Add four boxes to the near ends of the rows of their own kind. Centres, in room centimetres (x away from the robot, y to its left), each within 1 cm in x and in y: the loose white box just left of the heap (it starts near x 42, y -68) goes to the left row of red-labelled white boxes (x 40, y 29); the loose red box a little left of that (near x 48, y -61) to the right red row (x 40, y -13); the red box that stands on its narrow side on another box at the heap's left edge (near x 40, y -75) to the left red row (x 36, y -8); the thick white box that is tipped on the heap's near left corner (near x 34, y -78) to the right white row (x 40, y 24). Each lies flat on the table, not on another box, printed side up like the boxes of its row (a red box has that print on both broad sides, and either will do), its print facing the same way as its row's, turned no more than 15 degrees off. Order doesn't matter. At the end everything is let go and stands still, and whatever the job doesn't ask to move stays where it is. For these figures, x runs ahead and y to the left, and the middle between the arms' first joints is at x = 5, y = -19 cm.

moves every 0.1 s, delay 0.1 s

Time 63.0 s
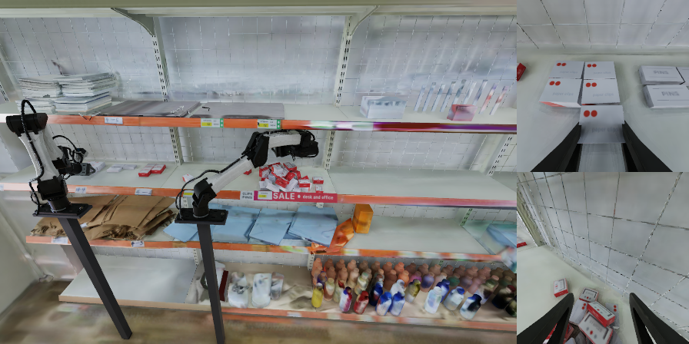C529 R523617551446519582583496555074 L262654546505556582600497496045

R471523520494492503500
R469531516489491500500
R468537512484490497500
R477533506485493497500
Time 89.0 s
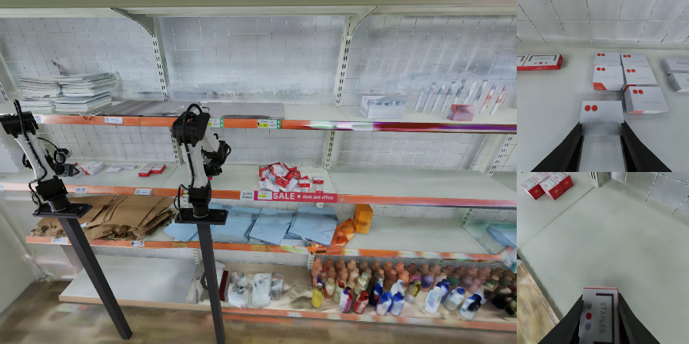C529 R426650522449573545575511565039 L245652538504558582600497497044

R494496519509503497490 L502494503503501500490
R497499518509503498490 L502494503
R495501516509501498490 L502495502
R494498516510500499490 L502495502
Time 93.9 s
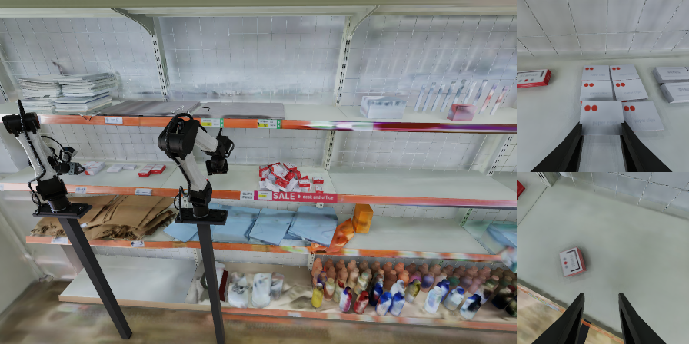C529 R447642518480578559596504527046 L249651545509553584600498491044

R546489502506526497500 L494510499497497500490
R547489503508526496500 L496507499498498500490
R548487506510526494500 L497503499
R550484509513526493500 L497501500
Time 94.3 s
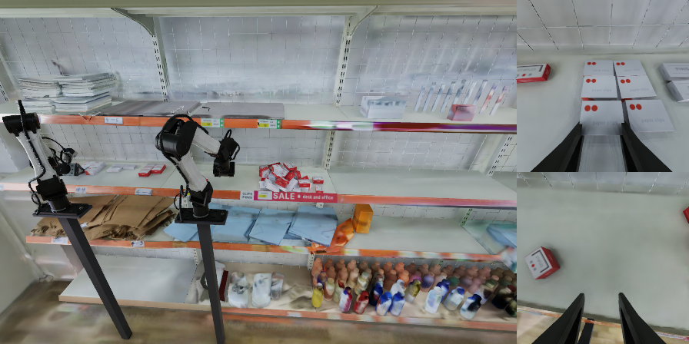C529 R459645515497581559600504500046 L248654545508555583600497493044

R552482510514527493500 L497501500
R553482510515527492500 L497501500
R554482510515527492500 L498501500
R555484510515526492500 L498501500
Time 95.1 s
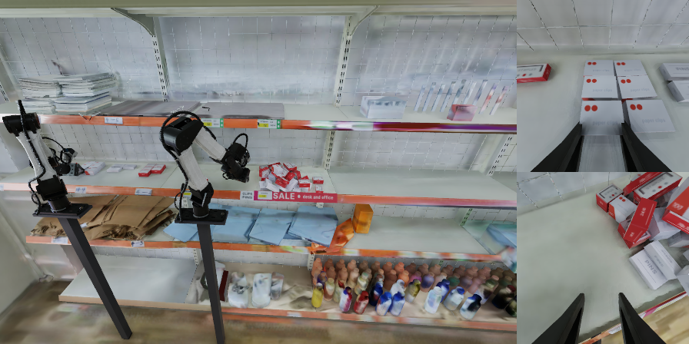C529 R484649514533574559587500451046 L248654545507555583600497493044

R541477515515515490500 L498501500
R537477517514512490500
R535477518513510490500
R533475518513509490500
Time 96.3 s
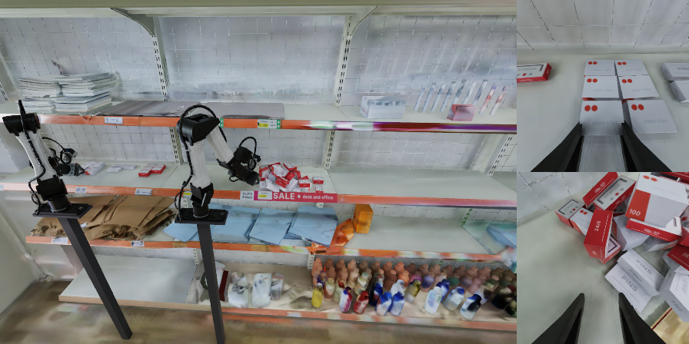C529 R496652518545570556577501437046 L248654545507555583600497493044

R519470517510501491500
R518470517510501491500
R518470517510501492500
R518471517510501492500
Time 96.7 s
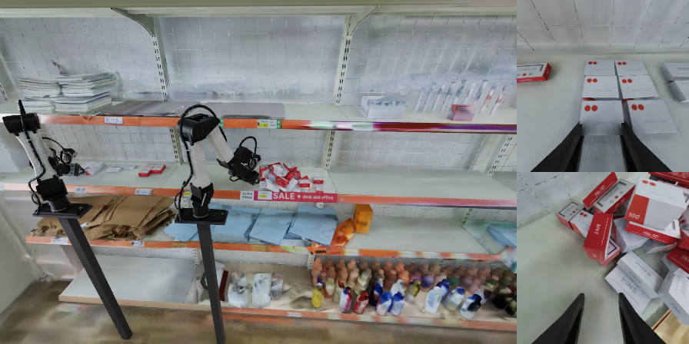C529 R496652518545569556577501436046 L248654545507555583600497493044

R518471516510501492500
R517471517510501492500
R517471516509501492500
R517471516509501492500
R517472516509501492500
R517472516509501492500
R517471516509501492500
R518471516509501492500
R518472516509501492500
R518472516509501492500
R517472516509501492500
R517472516509501492500
R517472516509501492500
R518472515509501492500
R518472515509501492500
R515474514509500493500
R512478512507500494500
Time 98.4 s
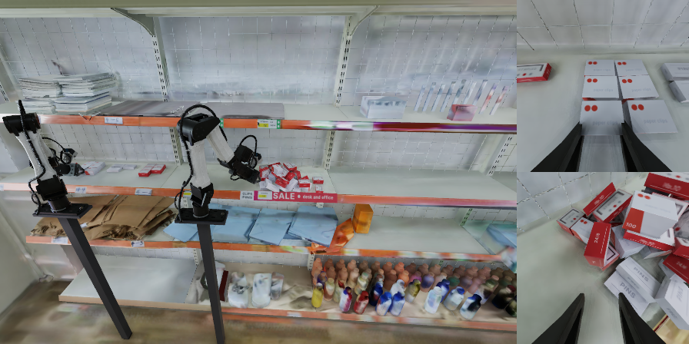C529 R497650519547567557577501436046 L248654545507555583600497493044

R512479511507500494500
R511479511507500494500
R511479511507500494500
R511479511507500494500
R511479511507500494500
R511479511507500494500
R511480510507500494500
R511480510507500494500
R510482509506500495500
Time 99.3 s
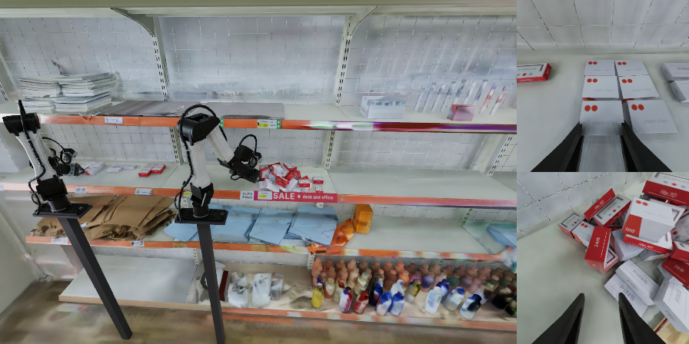C529 R498649520548566558577501436046 L248654545507555583600497493044

R509484508505500496500
R509484507505500496500
R508484507504500496500
R508485507504500496500
R508485507504500496500
R507486506504500496500
R507486506504500496500
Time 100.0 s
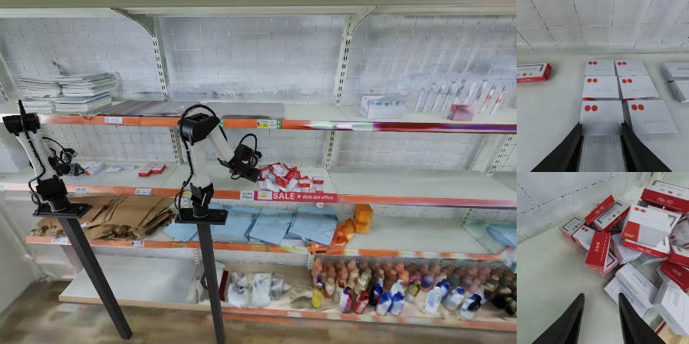C529 R498648521548565559577501436046 L248654545507555583600497493044

R507486506504500497500
R507486506504500497500
R507486506504500496500
R507486506504500496500
R507486506504500497500
R507486506504500497500
R507486506504500496500
R507486506504500497500
R507487506504500497500
R507487506504500497500
R507487506504500497500 L500500500500500500514
R507487506504500497500 L500500500500500500512
R507487506504500497500 L500500500500500500511
R506488505504500497500
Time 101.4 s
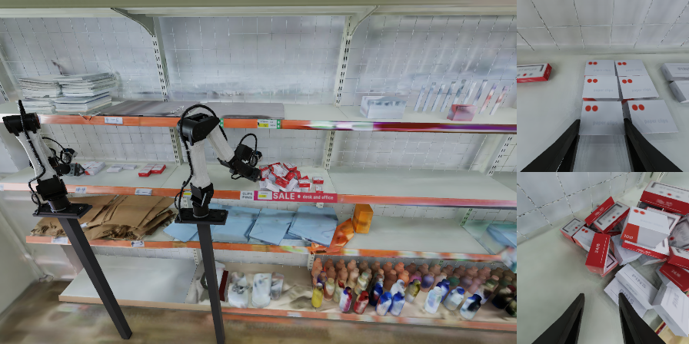C529 R499648521549564559577501436046 L248654545507555583600498493056

R504490504503500497500
R502492503502500498500
R502493502
R501494502
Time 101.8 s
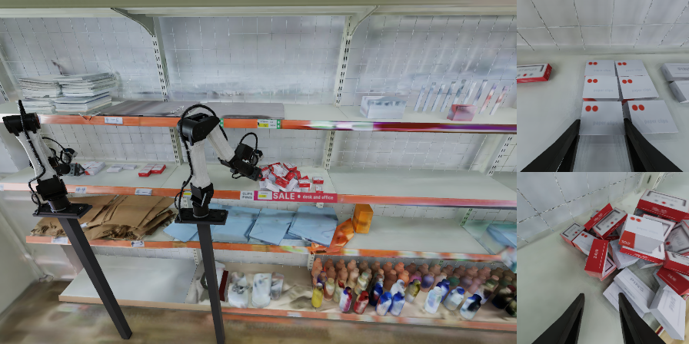C529 R500646522550563560577501436046 L248654545507555583600498493056

R501494502
R501494502
R501494502 L499495501501500501500
R501494502 L498489502502500502500
R501494502 L498485502503500503500
R501495502 L498481502503500504500
R501495501 L499479501503500503500
R500495501 L499480500502500503500
R500496501 L500482493
R500496501 L501482488
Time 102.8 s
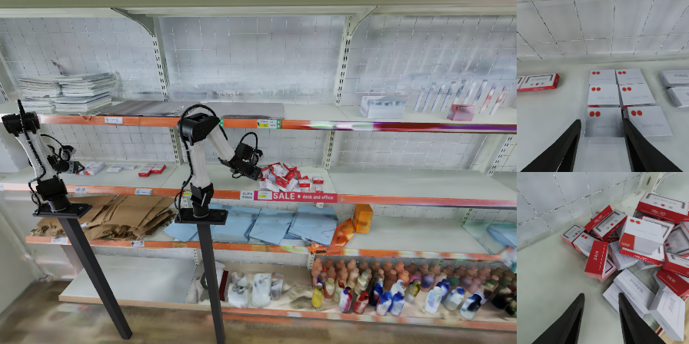C529 R500646522550562560577501436046 L247648546505552586600501493056

R500496501 L502484484
R500496501 L502489481497501498500
R500496501 L505496480496502497500
R500496501 L509499481496503496500
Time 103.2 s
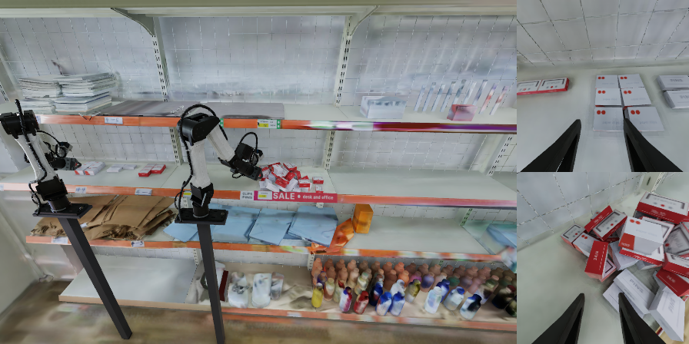C529 R500646522550562560577501436046 L245643543502551586600503496056

R500496501 L511499484497504496500
R500496501 L512499485497504496518
R500498500 L512501484497504496518
L512502483496504496509
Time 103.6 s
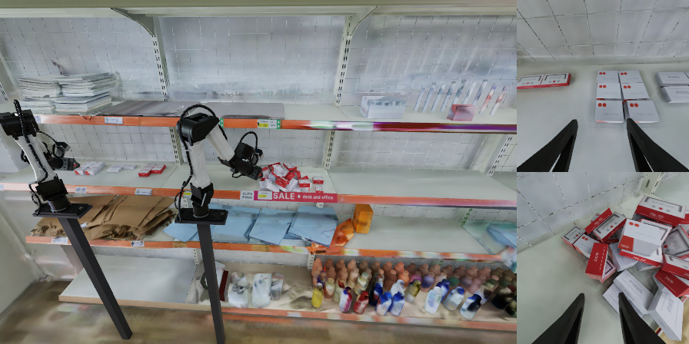C529 R500645522550562561577501436046 L244642540503553585600501496073

L512502486497504496500
L512502489498504496500
L512501491499504497500
L511500492499504497500
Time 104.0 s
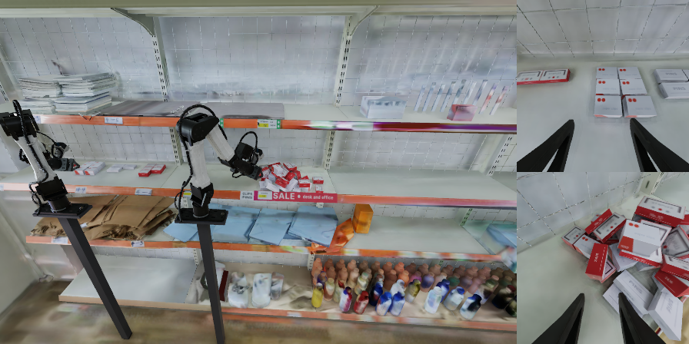C529 R500645522550561561577501436046 L245643539503555584600500496073

L511500492499504498500
L511500493499503498500
L510499493500503498500
L510499493500503498500
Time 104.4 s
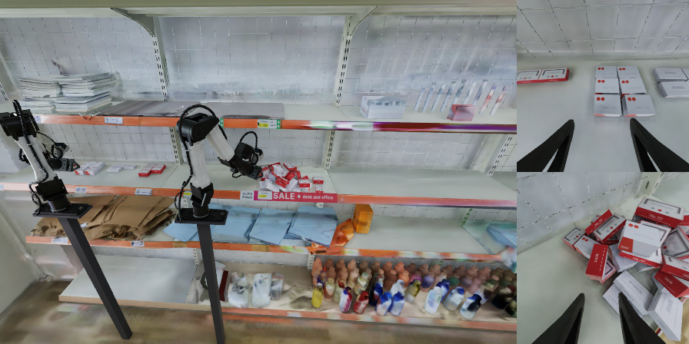C529 R500645522550561561577501436046 L245643539504555583600500496073

L510499493500503498500
L510499493500503498500
L511500493500503498500
L510501493499503498500
L509504494498502497500
L507505495498502497500
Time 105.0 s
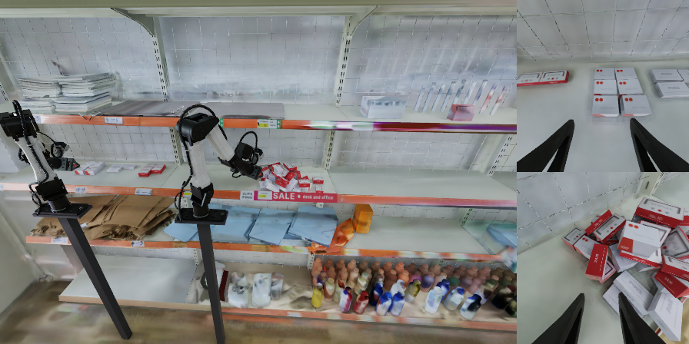C529 R500645522550561561577501436046 L246642538505554584600500494073

L506504496498502498500
L505504496
L505503496
L504503497
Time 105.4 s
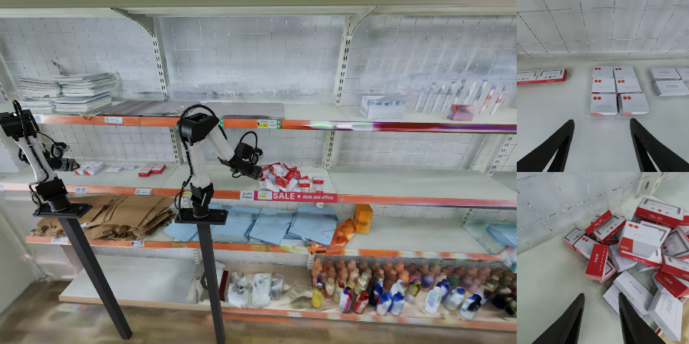C529 R500645522550561561577501436046 L246642538506555583600499494073

L504502497
L504502497
L504502497
L504502497
L504502497
L504502497
L503502498
L503501498
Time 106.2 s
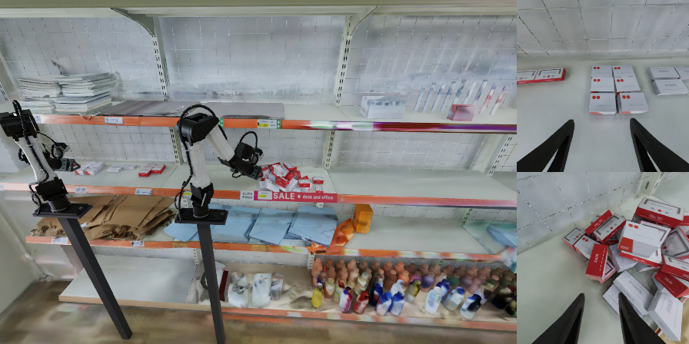C529 R500645522550561561577501436046 L247643537507555583600498493073

L502501499
L502501499
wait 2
R504498504502504498508 L510501500500501499506
R507497507503509496508 L518501501499503500506
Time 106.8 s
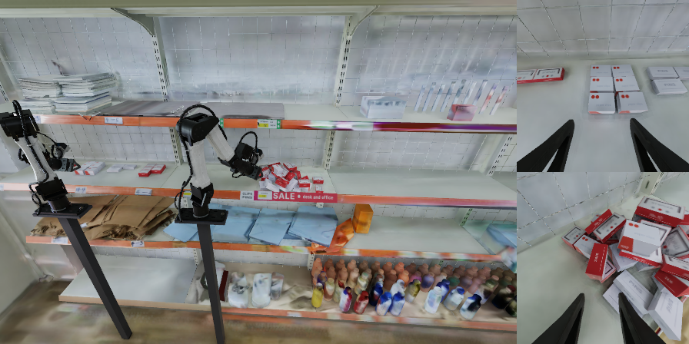C529 R501645522551561561576501435048 L247643537507555583600498493076

R509496510505512495505 L531500503498505500500
R507499513505513496500 L541500505497506500500
R507502509503511499500 L531503503496503500500
R510504509502508500500 L529506501494501499500
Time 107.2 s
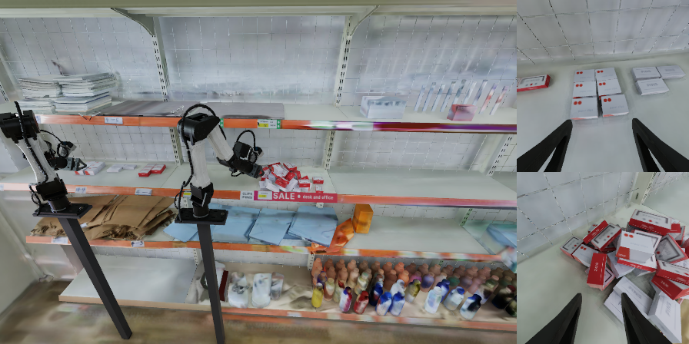C529 R501643525559556558570499429053 L259641538515555582598499482079

R513503511502505500500 L530507501493501500500
R513504514502503500500 L532507500493502500500
R513503516502502500500 L534507499494502500500
R514502517502502500500 L534508499493501500500
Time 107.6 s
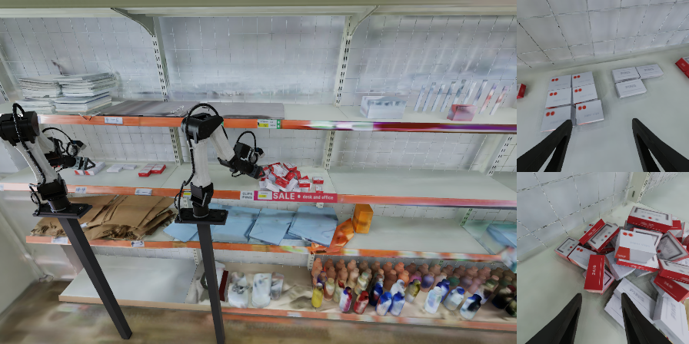C529 R503645527561556557568500427053 L270641539521557579597499475079

R513502516 L532509499493500500500
R511503514 L532507499494500501500
R508505512500501500500 L532507498494500501500
R507506511499500501500 L529507498495499501500
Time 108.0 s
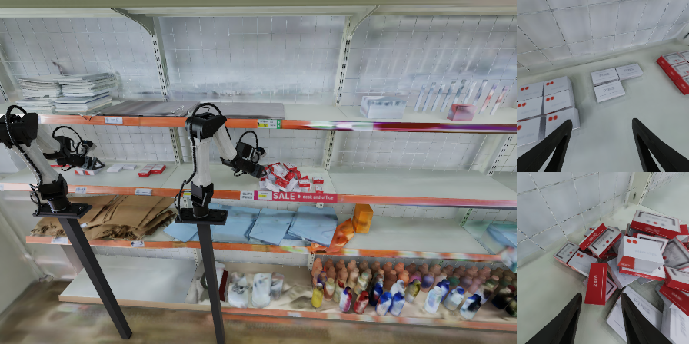C529 R506646529561555557568500427053 L284641539528560575594498466079

R505506510499499501500 L529507499495500501500
R503507509498498501500 L531507498495500502500
R501509508497497502500 L529505499496499502500
R501508508498497502500 L530504498496499502500
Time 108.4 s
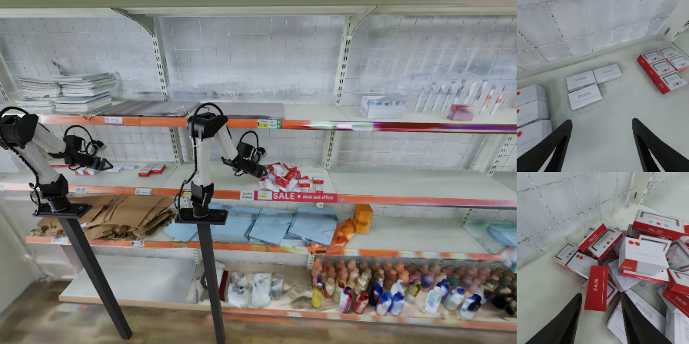C529 R506646530561556557568500427053 L297642538535562570591497458079

R501507508498497502500 L530504498497499502500
R500507507498498501500 L527504499497499502500
R500507507497498501500 L528503499498499502500
R501507507497498502500 L530502500498498502500
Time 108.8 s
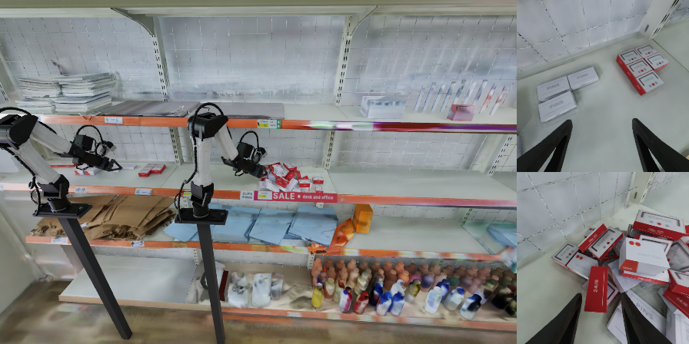C529 R506646530561556557568500427053 L309643536539564566587496452079

R500508507498497502500 L528501501499498502500
R500508506497497502500 L529499503500498502500
R499509505497497502500 L530498505500498502500
R500509505497498502500 L530497507501498501500
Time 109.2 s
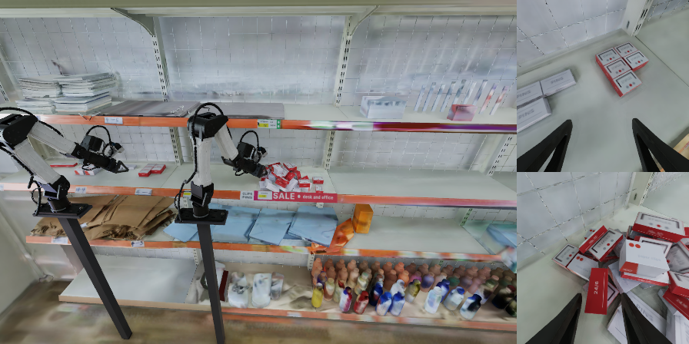C529 R507646531561555557568500427053 L321644532544567560583495445079

R500509505497498502500 L532493509502498501500
R500509505497498502500 L534492509503498500500
R500509505497498502500 L533490510504498500500
R499509505497497502500 L535491510505498500500
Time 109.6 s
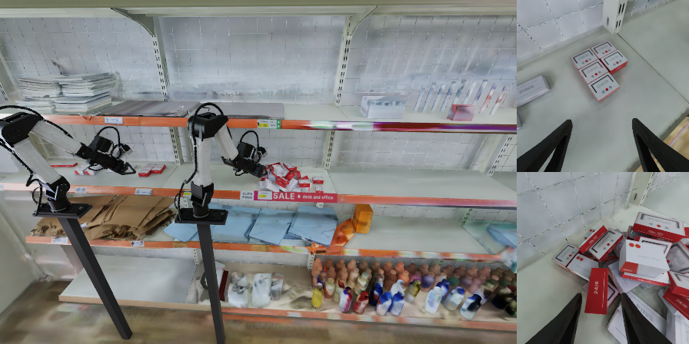C529 R507646531561555557568500427053 L333645529547569555579495439079

R499508504497498502500 L538490510505497499500
R499507504498498502500 L536489511506497499500
R499507504498498502500 L538486511507497498500
R499507504498498502500 L540485511508497497500
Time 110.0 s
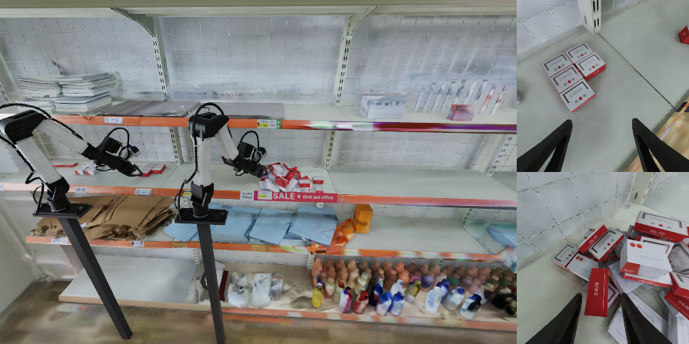C529 R507646531561556557568499427053 L344645526549570552575495434079

R499506503498498502500 L539486511508497497500
R499506504498498502500 L541486510508497496500
R499506503498498501500 L543486510507496496500
R499506502498498501500 L542486510507496495500
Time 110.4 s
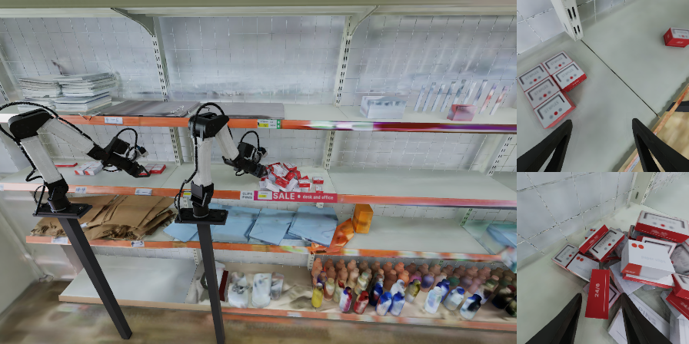C529 R507646532560556557569500427053 L356645523552570549572496430079

R498506501498498501500 L543486509508497495500
R498505501 L544487507508497495500
R499504501 L542488507507496495500
R499504501 L545487506508496494500
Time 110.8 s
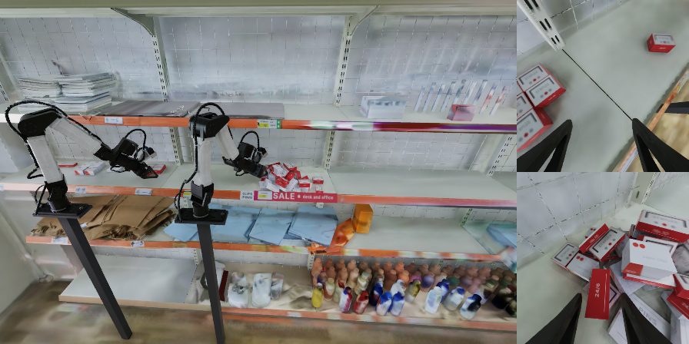C529 R507647532560556557569499428053 L368645520555569547568496427079

R499504502 L546488505508496494500
R498504502 L544489505507496494500
R499504502 L545489504507496493500
R499504501 L547489504507496493500
